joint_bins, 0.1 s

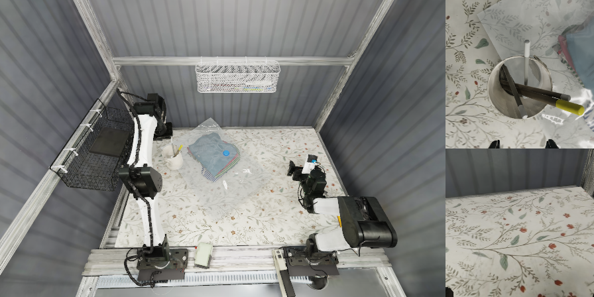R joints -3 83 17 53 5 3, 377 -337 129, 96 -13 -24, -14 -99 -3, 95. L joints 1 125 144 -89 -2 -5, 467 325 241, 32 4 -95, 12 -99 -1, 31. Camera -120 62 885, 63 -1 -78, -2 -100 0

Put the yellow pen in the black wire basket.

128 128 128 128 128 128 255 129 129 130 124 128 129 86
